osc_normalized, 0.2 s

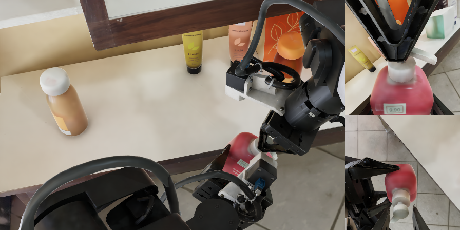R 209 -148 166, 22 35 -91, 73 -68 -8, 28. L 212 -114 96, 78 -61 -16, -61 -68 -40, 68. Camera -114 33 759, 56 -7 -82, -22 -97 -7

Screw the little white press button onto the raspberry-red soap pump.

[-0.002, -0.001, -0.001, 0.000, 0.000, 0.000, 1.00, 0.000, 0.000, 0.000, 0.000, 0.000, 0.000, 0.39]
